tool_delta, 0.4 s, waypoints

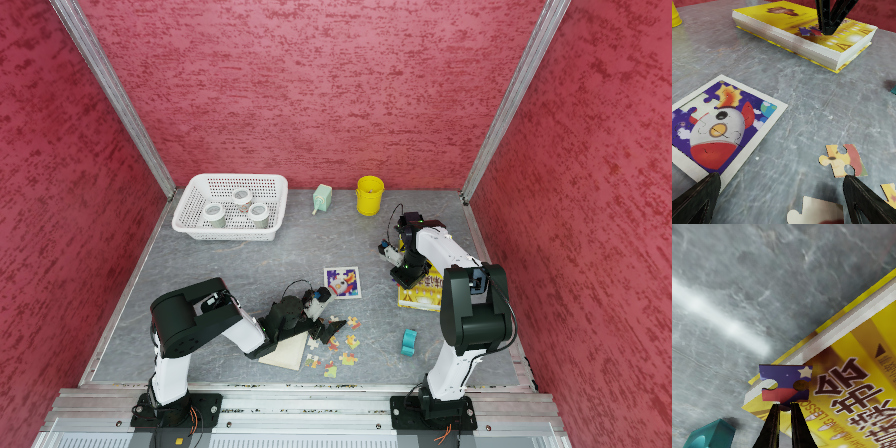R 211 807 430, 1 100 -2, 77 0 64, 8. L 1 847 367, 78 41 48, 54 -5 -84, 93. Camera 866, 1 78 63, 100 -1 0

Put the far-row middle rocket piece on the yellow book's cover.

R465527509500501484493 L489499499500496499501
